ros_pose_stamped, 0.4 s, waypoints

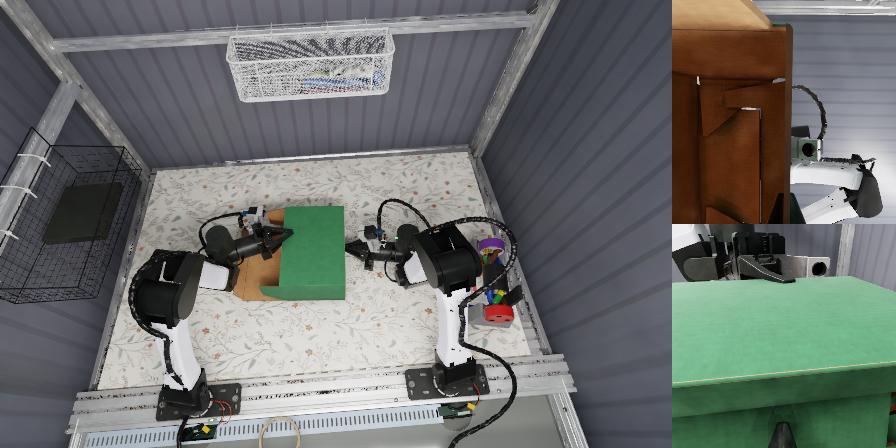R 357 -78 72, 20 98 -5, 98 -20 -1, 0. L 388 70 122, 29 -96 -1, 0 -1 100, 3. Camera -87 -37 962, 51 -2 -86, -7 -100 -1
right_pose: {position: {x: 0.3570, y: -0.0783, z: 0.0721}, orientation: {x: -0.563, y: -0.454, z: -0.533, w: 0.440}}
right_gripper: {position: 0.0000}
left_pose: {position: {x: 0.3885, y: 0.0696, z: 0.1219}, orientation: {x: 0.703, y: 0.102, z: 0.101, w: 0.697}}
left_gripper: {position: 0.0025}

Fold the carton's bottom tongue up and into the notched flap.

right_pose: {position: {x: 0.3478, y: -0.0447, z: 0.0792}, orientation: {x: -0.538, y: -0.475, z: -0.531, w: 0.450}}
left_pose: {position: {x: 0.3709, y: 0.0507, z: 0.1061}, orientation: {x: 0.716, y: 0.092, z: 0.046, w: 0.691}}
left_gripper: {position: 0.0000}
